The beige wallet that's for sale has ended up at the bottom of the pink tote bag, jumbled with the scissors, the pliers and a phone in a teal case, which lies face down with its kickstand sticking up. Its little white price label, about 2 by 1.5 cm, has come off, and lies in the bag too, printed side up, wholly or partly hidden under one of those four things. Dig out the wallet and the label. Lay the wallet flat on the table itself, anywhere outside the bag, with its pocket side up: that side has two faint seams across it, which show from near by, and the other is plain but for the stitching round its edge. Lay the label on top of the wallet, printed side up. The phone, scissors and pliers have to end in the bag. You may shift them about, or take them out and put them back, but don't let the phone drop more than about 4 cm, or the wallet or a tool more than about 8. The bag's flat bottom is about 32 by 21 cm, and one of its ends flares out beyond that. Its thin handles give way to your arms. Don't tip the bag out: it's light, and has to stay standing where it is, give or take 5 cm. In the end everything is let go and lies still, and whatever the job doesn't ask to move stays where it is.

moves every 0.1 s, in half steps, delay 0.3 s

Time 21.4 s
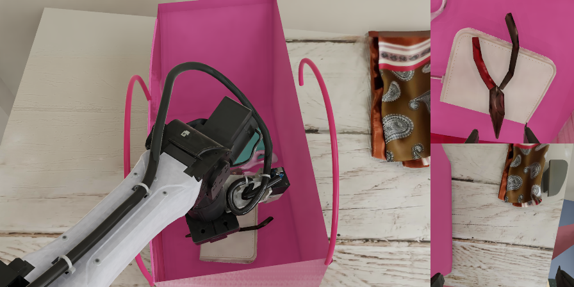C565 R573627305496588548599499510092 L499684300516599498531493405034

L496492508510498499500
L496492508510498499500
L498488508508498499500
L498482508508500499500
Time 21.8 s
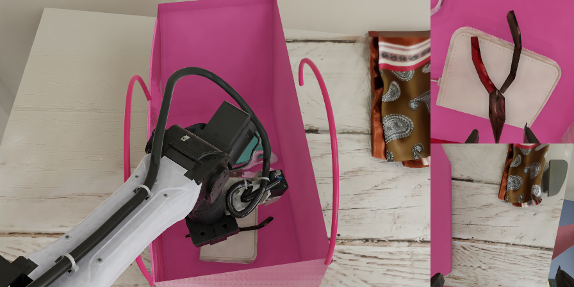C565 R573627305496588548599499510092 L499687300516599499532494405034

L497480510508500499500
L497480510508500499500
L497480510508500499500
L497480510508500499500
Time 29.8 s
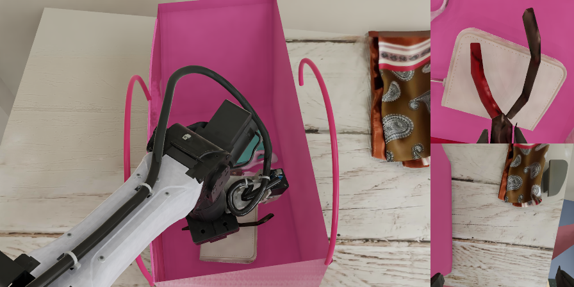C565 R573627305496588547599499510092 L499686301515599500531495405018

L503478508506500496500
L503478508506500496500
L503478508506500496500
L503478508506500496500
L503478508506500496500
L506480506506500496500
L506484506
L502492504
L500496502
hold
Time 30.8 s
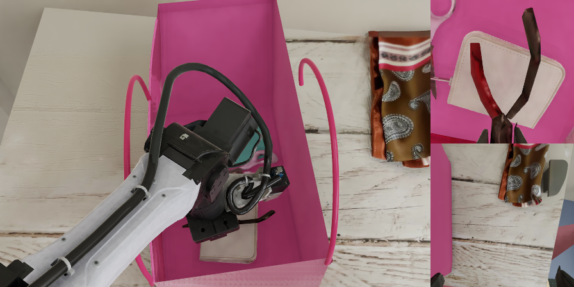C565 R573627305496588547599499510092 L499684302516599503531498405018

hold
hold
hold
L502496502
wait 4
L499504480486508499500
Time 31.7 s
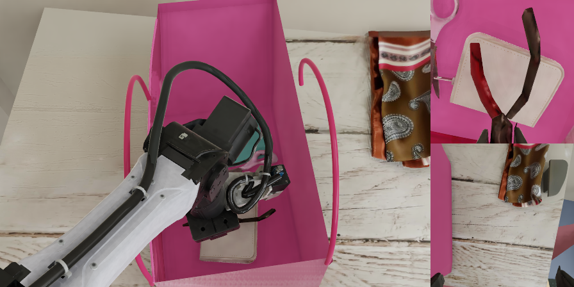C565 R573627305496588547599499510092 L500684302516599503531498405018

L499506460472518498500
L501510446464526496500
L507518444458530491500
L506526440454530493500
L504526440452530493500
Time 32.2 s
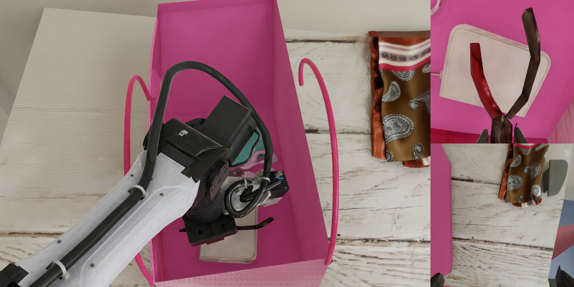C565 R573627305496588547599499510092 L498681297515599493524490404018

L500534444458526493500
L495540450464522492500
L493538457470516494500
L490546461474510498500
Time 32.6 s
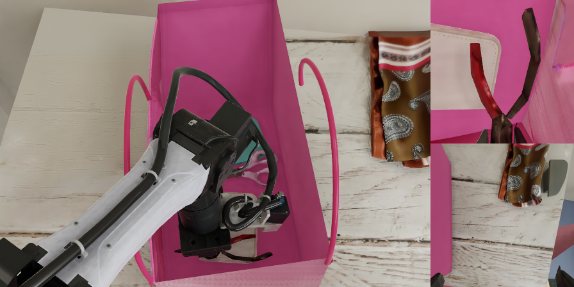C565 R573627305496588547599499510092 L497683287512595470510469405018

L490554467478506501500
L490558471480502503500
L492554473482500503500
L492548475482500501500
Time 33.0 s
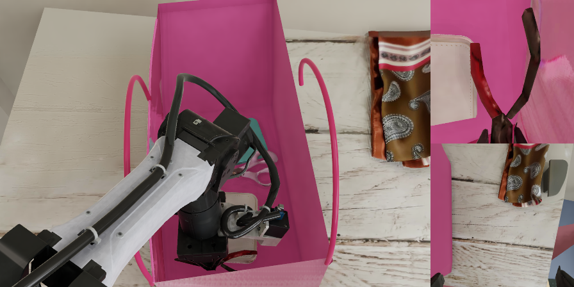C565 R573627305496588547599499510092 L496685284511592463502463407018

L494546476484498501500
L493546478484498501500
L493546478484498503500
L491544477484498503500
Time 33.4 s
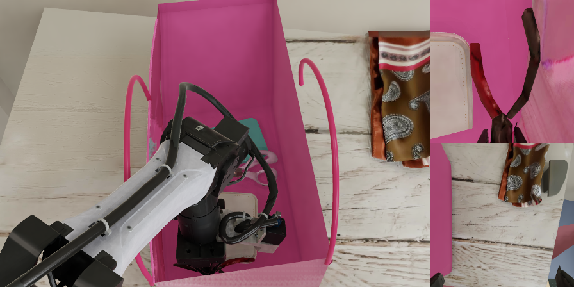C565 R573627305496588547599499510092 L496689283511592462500462408018

L491538477484498503514
L492532475484498503510
L491530477484498503505
L491532477486498503500
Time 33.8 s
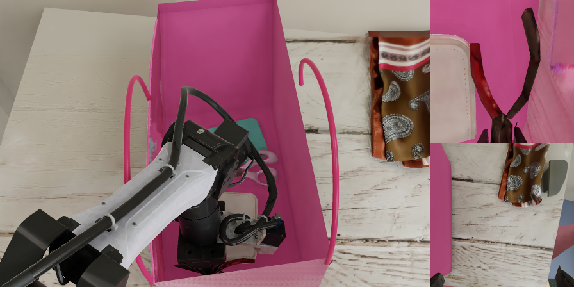C565 R573627305496588547599499510092 L496691283511592462500461408022

L491532477486496503500
L491530477484496503500
L491530477484496503500
L491530479486496503500
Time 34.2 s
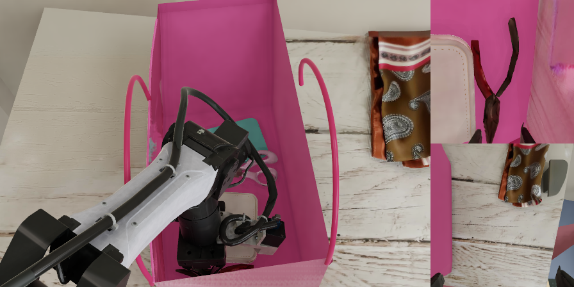C565 R573627305496588547599499510092 L496691283511592461500461408029

L491530479486498503500
L491530477486498503500
L491530479486496503500
L491530479486496503500
L491530477486498503500
L491530477486498503500
L491530477486496503500
L491530477486496503500
L491530477486496503500
L491528477486498503500
L491528477486498503500
L496486496486496503500
L503446512486496503500
L512438531494488506500
L516458535501482508500
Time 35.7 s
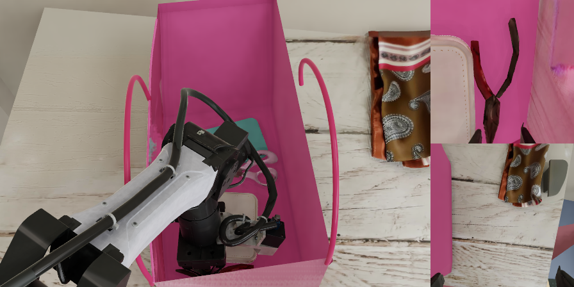C565 R573627305496588547599499510092 L496691282510591460500460409029

L507494520501470518506
L499516514502460524506
L497526512504454528508
L499526514508450527505
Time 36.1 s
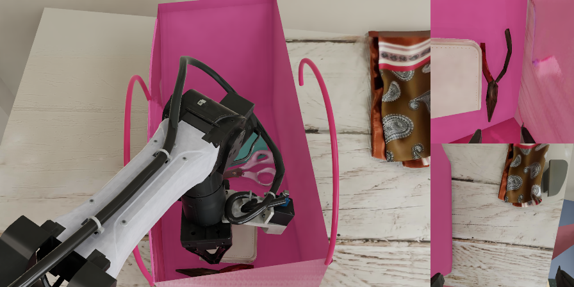C565 R573627305496588547599499510092 L498678288512592464506463407030

L501522512510450527509
L499520512510448525507
L499516512511446523510
L499516514513444519507
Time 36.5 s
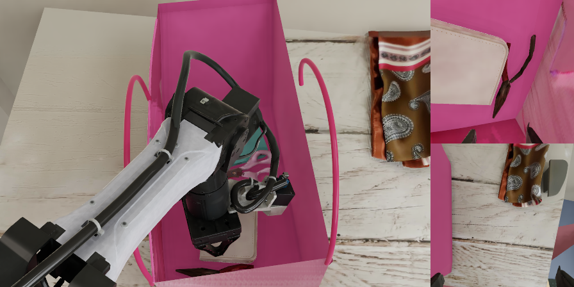C565 R573627305496588547599499510092 L499680292509596472530471409041

L501514512513444517511
L501514510513444515508
L503514510511444513511
L505514510511444513508
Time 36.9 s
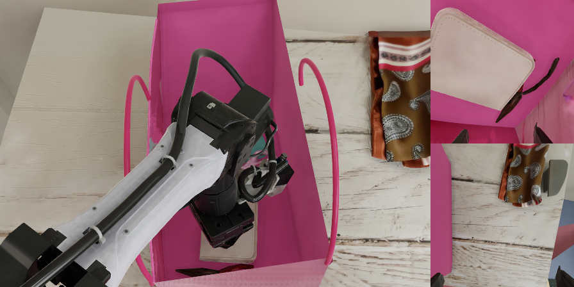C565 R573627305496588547599499510092 L501680297508598484553482417054

L505514508511444511511
L505512508513444509508
L503512508514442507510
L500512504512442507507
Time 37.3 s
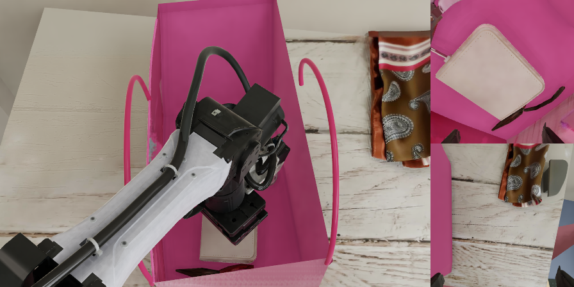C565 R573627305496588547599499510092 L505679300508600495573491432068

L494514502510442507509
L492516499510442505506
L490516497512440505507
L488518493512440505505
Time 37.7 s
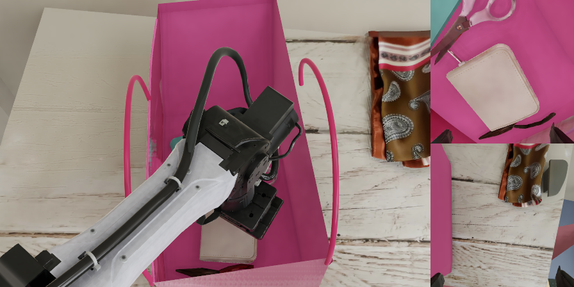C565 R573627305496588547599499510092 L508678303508599506588496452080

L485522491510442505506
L483526491510446505500
L483542491506458504500
L483552491504470506500
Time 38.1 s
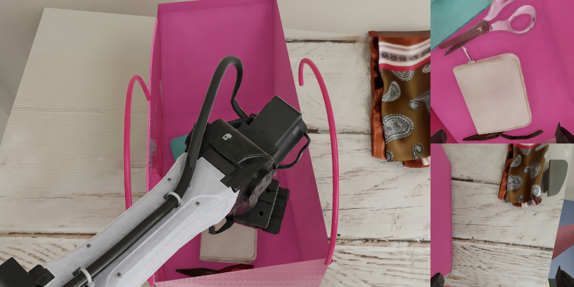C565 R573627305496588547599499510092 L509677304506598516597497477089

L483554489499480508500
L485550489498488508500
L487548489498492508500
L487548489496496508500
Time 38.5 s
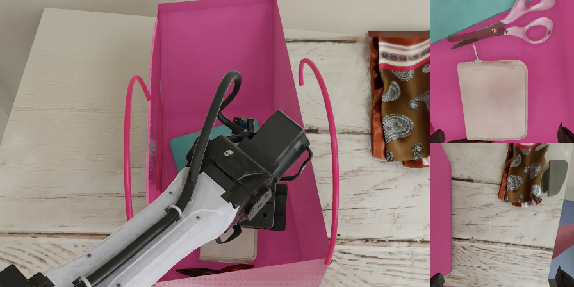C565 R573627305496588547599499510092 L508681305504598521600497493090

L485550487496496508500
L487550487496496508500
L485552487493496510500
L485548487493498510500
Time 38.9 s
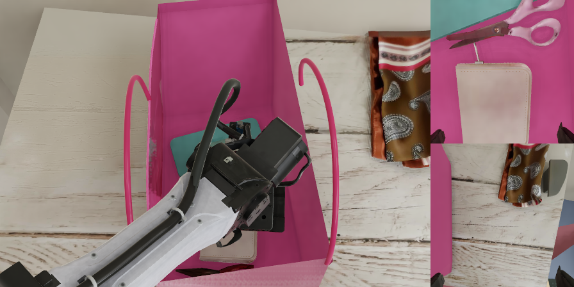C565 R573627305496588547599499510092 L508683305505597522600496495090

L485546487493498510500
L485544487493498510500
L485542487493498510500
L485542487493498510500
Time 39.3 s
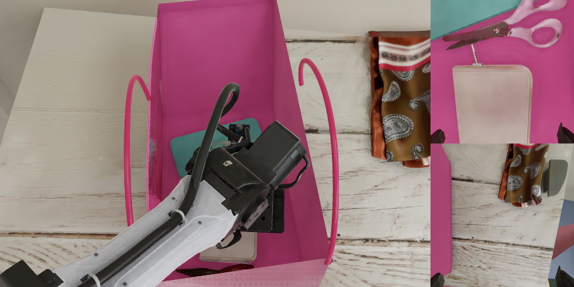C565 R573627305496588547599499510092 L508685305505597523600496495090

L485542487493498510500
L485540487493498510500
L485540487493498510500
L485540487493498512500
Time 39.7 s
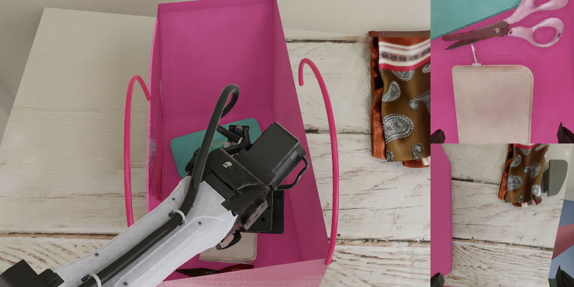C565 R573627305496588547599499510092 L508685305505597523600496495090

L485540487493498510500
L485540487493498510500
L485540487493498510500
L485540487493498510500
L485540487493498510500
L487532489493498510500
L492522494496498508500
L496512496
L498508496
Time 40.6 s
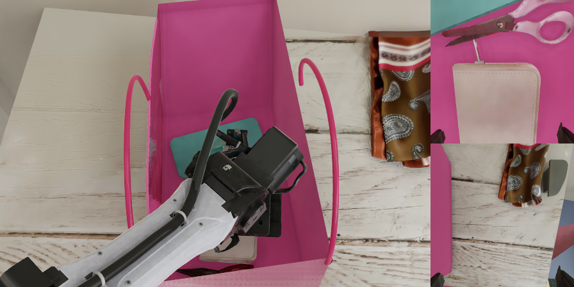C565 R573627305496588547599499510092 L507689304502598521600498495090

L498508496
L498508496
L498508496
L498506498
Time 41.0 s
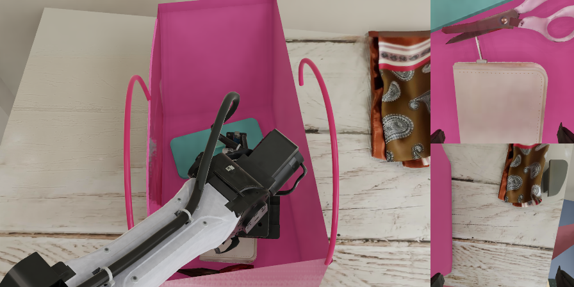C565 R573627305496588547599499510092 L507689304501598521600499496090

L498504498
hold
hold
hold
L498516498
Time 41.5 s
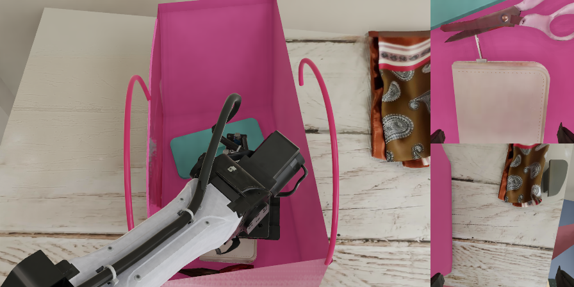C565 R573627305496588547599499510092 L507690304501598520600500496090

L498530498
L498526498
L498524498
L500522502
L500524502
L498518500
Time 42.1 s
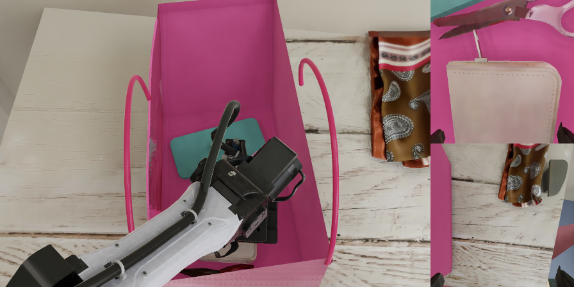C565 R573627305496588547599499510092 L506694303500598520600501496090

L500514500
L500512502
L500516502
L500518502
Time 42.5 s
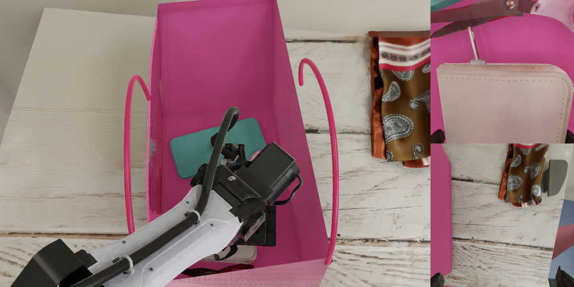C565 R573627305496588547599499510092 L506697303500598520600501496090

L500516502
L500510502
L498508500
L498508500
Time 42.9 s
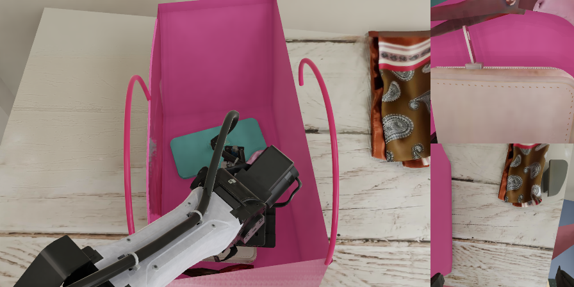C565 R573627305496588547599499510092 L506700303500598520600501496090

L498508500
L498508500
L498508500
L498508500
L498508500
L498508500
L498508500
L498508500
L498508500
L498508500
L498508500500500500495
L498508500500500500495
L498508500500500500492
L494508500500500502492
L494508500500500502492
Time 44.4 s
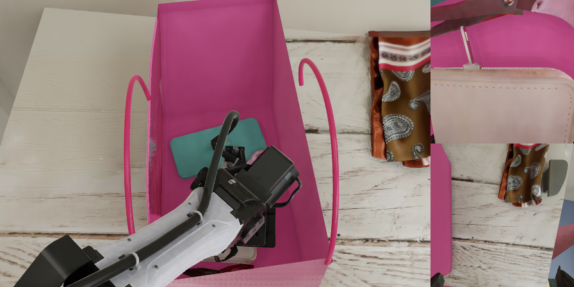C565 R573627305496588547599499510092 L507700303501598520600500496086

L494508500500500502492
L492508499500500502492
L492508499500498502495
L492508499500498502495
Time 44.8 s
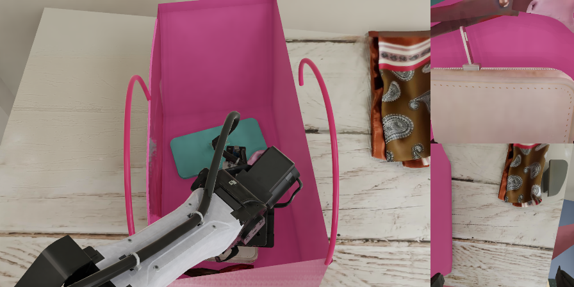C565 R573627305496588547599499510092 L507700303502598521600499496080

L493478492500500502506
L493450484
L495404488
L504364502504498494500
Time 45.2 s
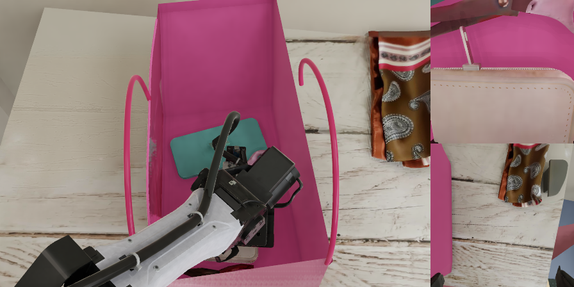C565 R573627305496588547599499510092 L507700303502598521600499496080

L516330531515494483500
L524364538519494479500
L512366533515494481500
L496362526509490485500
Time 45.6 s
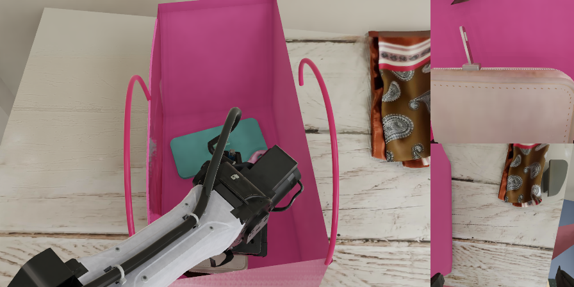C565 R573627305496588547599499510092 L503687298494599514600506495080

L494340534511488481500
L488332539516486475500
L476334533516486473500
L448352529516488475500
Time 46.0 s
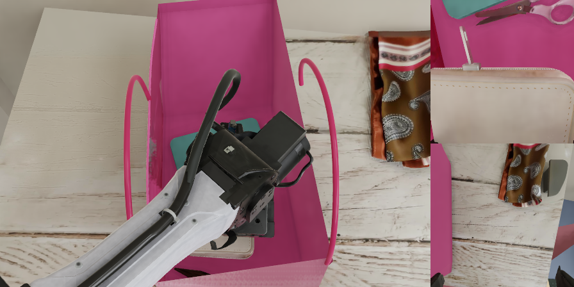C565 R573627305496588547599499510092 L503669301497599516600504499080

L428364528516490475500
L417396521513496479500
L419420517515502481500
L421438511513506483500
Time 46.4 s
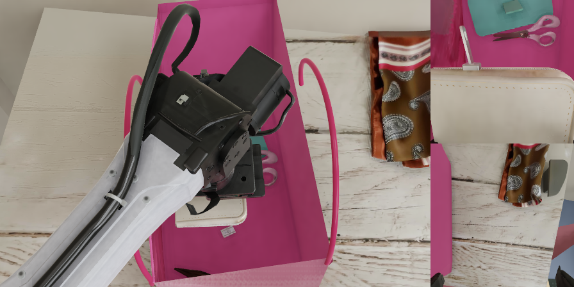C565 R573627305496588547599499510092 L495649306501598518599497510080

L450450503511508487500
L448466499509510491500
L442478500509508491500
L422486499508506493500
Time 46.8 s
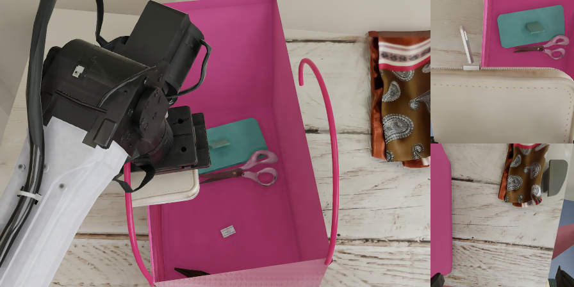C565 R573627305496588547599499510092 L481643310505598521599492514080

L444484498508508493500
L452496499508510495500
L448508501506508494500
L434518500504506496500
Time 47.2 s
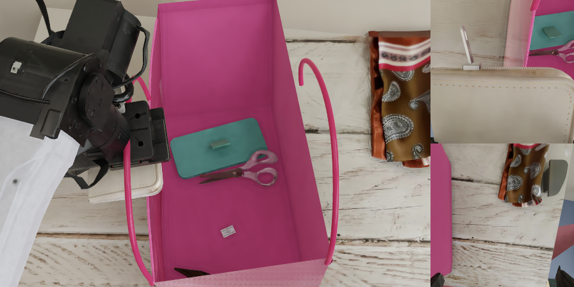C565 R573627305496588547599499510092 L470644311505598520598491515080

L452506499506506496500
L458512499508508497500
L456520501510506497500
L446532501506504498500
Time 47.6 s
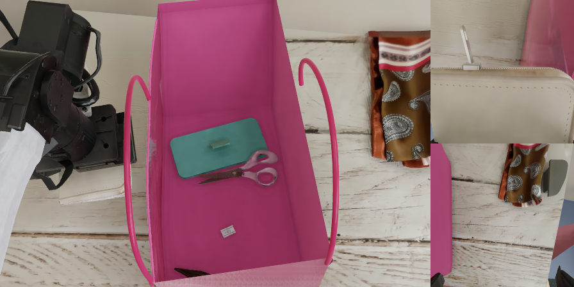C565 R573627305496588547599499510092 L460650312505598517598492516080

L462516500506504498500
L466520504508504501500
L463532510510502501500
L453546507506500502500
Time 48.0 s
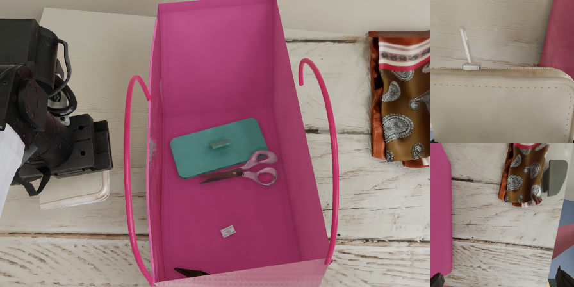C565 R573627305496588547599499510092 L452658312504599516598493517080

L464526502
L466530506506502504500
L463542512508500504500
L455558511504498506500
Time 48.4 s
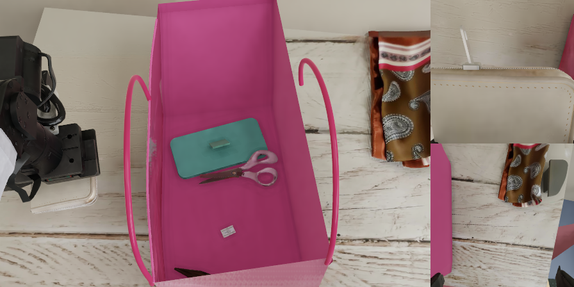C565 R573627305496588547599499510092 L446666313503599517598494518080

L464542504
L464546506500500506500
L461552510504500506500
L457562509502498506500
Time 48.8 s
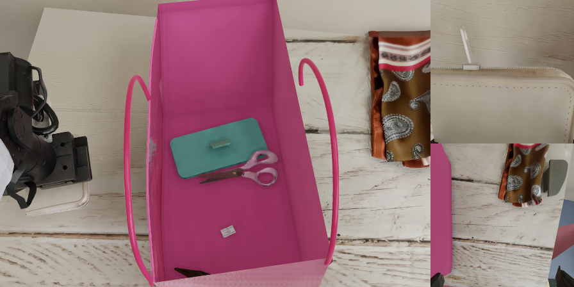C565 R573627305496588547599499510092 L441675315500598518598496519080

L466568500
L478562501
L484554501
L488544501
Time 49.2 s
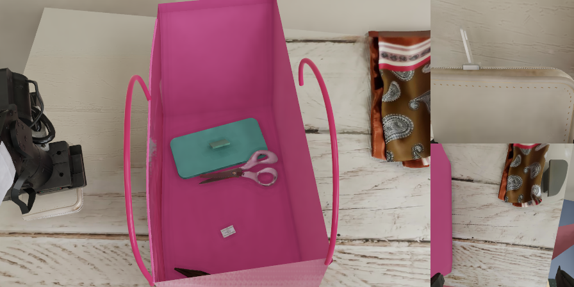C565 R573627305496588547599499510092 L436686317497598519598499521080

L490534501
L492524501
L492518503
L492510503
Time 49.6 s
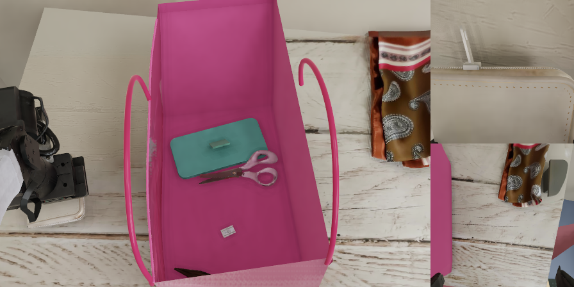C565 R573627305496588547599499510092 L435696316497598518598500521080

L492508503
L492510503
L492512505
L492514503
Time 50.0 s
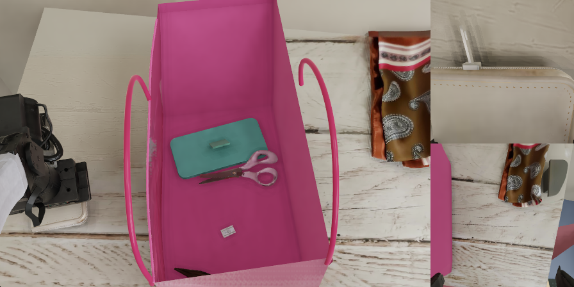C565 R573627305496588547599499510092 L435699316497598518598500521080

L492510503
L492508501502500500514
L492506501502500500510
L494506500500500500506
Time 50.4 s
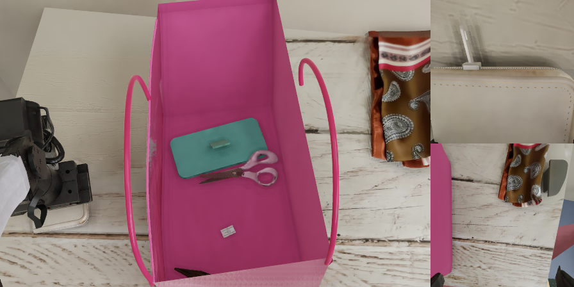C565 R573627305496588547599499510092 L435701316496598519598500521080

L496508498
L496506498
L496506498
L496506498
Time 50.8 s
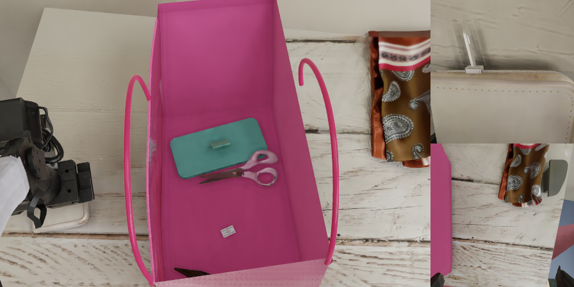C565 R573627305496588547599499510092 L434701317496598520598500521089

L496508498
L496506498
L496506498
L496506498
L496506498
L496506498
L496506498
L496506498
L496506498
L496506498
L498506498
L498506498
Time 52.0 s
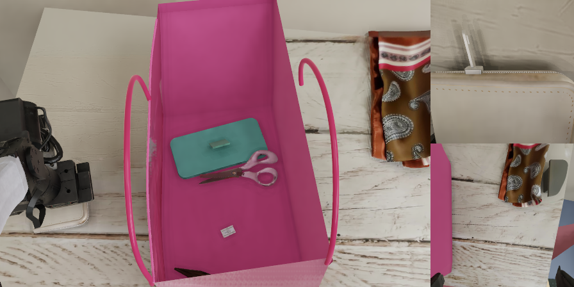C565 R573627305496588547599499510092 L434701317497598520598499520089

L496504506484500499500
L493502512468500496500
L491500521458500493500
L490498529458500493500
L490496527476500497500
